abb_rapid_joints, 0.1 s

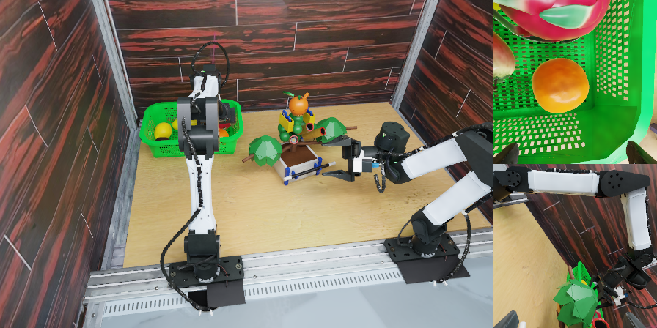R joints 24 75 19 57 -67 -59, 193 -52 205, -1 100 0, 50 1 87, 80. L joints -7 121 110 -58 7 -5, 487 234 130, 33 -15 -93, -7 -99 14, 90. Camera -462 256 835, 72 -9 -68, -12 -99 0
T_ROB_R: MoveAbsJ [24.0,75.3,19.0,57.4,-67.0,-59.4], vmax, fine, tool0;
T_ROB_R: g_MoveTo 80.0;
T_ROB_L: MoveAbsJ [-6.5,121.0,109.9,-58.5,6.8,-4.6], vmax, fine, tool0;
T_ROB_L: g_MoveTo 89.9;

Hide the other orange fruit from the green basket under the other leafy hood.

T_ROB_R: g_MoveTo 80.1;
T_ROB_L: MoveAbsJ [-8.0,122.7,105.6,-49.7,0.7,-10.1], vmax, fine, tool0;
T_ROB_L: g_MoveTo 90.8;
